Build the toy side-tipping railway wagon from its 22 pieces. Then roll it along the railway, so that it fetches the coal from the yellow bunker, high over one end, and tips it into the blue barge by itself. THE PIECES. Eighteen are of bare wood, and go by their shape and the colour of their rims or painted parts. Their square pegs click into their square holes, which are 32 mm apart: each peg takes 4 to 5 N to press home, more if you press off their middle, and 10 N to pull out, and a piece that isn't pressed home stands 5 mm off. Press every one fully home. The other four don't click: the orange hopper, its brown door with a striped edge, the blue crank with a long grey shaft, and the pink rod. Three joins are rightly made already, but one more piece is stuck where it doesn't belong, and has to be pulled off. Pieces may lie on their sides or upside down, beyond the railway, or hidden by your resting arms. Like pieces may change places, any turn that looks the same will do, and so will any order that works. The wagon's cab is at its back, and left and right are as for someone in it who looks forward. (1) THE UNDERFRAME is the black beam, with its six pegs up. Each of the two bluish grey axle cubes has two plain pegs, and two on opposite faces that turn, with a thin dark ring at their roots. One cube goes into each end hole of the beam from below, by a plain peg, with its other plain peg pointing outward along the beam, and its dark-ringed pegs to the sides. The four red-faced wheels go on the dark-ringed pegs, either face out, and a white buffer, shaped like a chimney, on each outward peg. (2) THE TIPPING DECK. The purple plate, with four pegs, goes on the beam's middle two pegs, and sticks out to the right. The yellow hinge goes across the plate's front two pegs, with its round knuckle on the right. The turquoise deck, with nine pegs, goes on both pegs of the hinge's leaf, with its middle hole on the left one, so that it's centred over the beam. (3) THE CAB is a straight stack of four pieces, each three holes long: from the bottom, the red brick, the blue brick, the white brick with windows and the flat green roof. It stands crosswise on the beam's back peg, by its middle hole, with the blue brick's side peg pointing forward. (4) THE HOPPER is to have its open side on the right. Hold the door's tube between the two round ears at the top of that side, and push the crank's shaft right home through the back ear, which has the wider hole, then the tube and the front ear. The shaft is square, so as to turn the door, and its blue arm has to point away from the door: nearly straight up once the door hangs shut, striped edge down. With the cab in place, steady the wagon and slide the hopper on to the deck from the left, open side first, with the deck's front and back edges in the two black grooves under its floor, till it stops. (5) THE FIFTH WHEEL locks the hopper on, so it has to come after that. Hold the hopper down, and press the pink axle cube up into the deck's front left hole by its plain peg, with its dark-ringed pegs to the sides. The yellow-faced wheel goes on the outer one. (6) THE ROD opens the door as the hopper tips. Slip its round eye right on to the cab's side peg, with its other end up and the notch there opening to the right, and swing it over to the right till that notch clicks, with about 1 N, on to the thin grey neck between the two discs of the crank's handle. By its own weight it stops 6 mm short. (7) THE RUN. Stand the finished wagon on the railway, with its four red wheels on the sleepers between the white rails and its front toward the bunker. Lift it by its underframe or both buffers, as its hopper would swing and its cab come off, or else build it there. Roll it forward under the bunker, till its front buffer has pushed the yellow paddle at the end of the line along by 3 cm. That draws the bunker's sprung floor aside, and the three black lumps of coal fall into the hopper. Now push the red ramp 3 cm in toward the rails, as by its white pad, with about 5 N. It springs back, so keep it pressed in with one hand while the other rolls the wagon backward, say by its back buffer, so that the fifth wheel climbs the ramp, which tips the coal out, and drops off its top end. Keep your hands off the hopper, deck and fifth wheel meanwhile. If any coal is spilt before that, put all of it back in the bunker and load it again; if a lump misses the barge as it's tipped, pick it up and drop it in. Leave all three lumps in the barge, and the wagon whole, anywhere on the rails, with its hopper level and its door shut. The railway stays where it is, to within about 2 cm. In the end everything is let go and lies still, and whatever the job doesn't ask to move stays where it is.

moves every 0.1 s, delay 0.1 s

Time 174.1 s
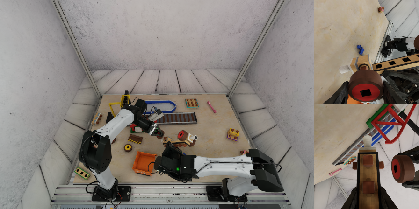C548 R517675334494546589422442524031 L505673345577559478537429440051

R504496502503502499490 L500502499
R504496502503502499490 L500502499
R504496502503502499490 L500502499
R504496502503502499490 L500502499
R504496502503501499490 L500502499
R503496501 L500502499
R503497501 L500502499
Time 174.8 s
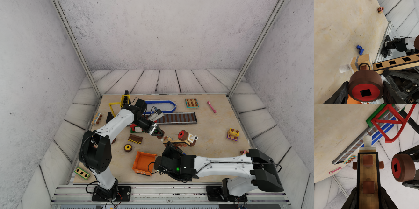C548 R517675334495544589422442524031 L505673345578559478537429440051

R502498501 L500502499
R502498501 L500502499
R502498501 L500502499
R502498501 L499502499
R501498501 L499502499
R501497500
R501497501
R501497501
R501497500 L502503499
R501497500 L505505499
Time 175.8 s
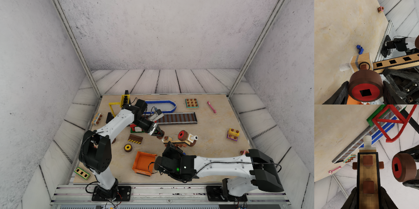C548 R518675334495544590421443524031 L505673345578559478537429440051

R501497500 L506505500
R501497500 L507505501501500499490
R501497500 L507505502
R500497500 L507506501
R500497500 L506503501
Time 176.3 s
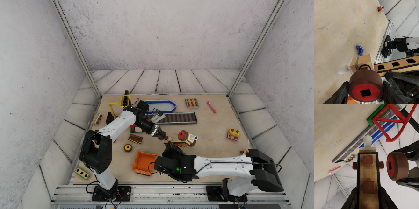C548 R518675335496544590421443524031 L507676344578559477536429440051

R500498500 L503501502
R500498500 L501500503
R500498500 L500500502
hold
R500498500
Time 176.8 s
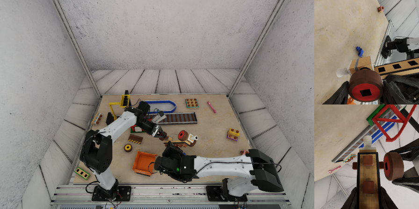C548 R518675335496543590421443524031 L508676344578558477536429440051

hold
R500498500
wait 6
L501500501
L502500500
L504502500
L506503499
